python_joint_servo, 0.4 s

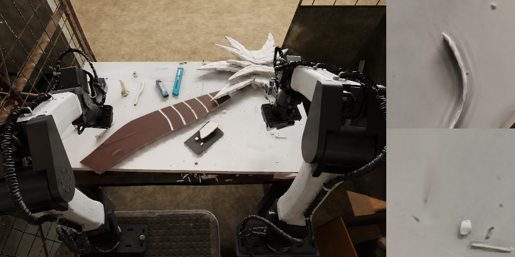R joints -7 101 68 -53 0 -15, 321 -256 50, 6 0 -100, 14 -99 1, 28. L joints 13 87 52 -30 5 16, 339 284 62, 44 1 -90, -6 -100 -4, 26. Camera -117 -8 705, 55 1 -84, 0 -100 -1
right.servo_j([-0.115, 1.758, 1.184, -0.931, -0.009, -0.260])
right.gripper.move(0.028)
left.servo_j([0.232, 1.512, 0.906, -0.517, 0.091, 0.279])
left.gripper.move(0.026)

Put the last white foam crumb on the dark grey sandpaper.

right.servo_j([-0.143, 1.769, 1.169, -0.901, 0.000, -0.358])
